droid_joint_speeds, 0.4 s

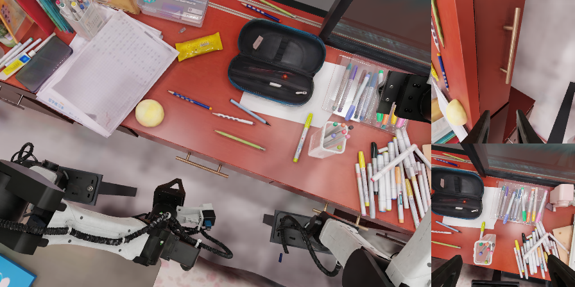R joints -12 78 98 -84 -7 -11, 278 -368 463, 45 3 -89, 2 -100 -2, 94. L joints -103 109 58 -45 -41 -12, 46 28 178, 66 -7 -75, -75 3 -66, 30. Camera 28 -74 1027, 17 3 -99, 20 -98 0

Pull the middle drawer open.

[0.00, 0.00, 0.00, 0.00, 0.00, 0.00, 0.00, 0.05, 0.25, 0.03, 0.28, -0.01, 0.17, 0.68]
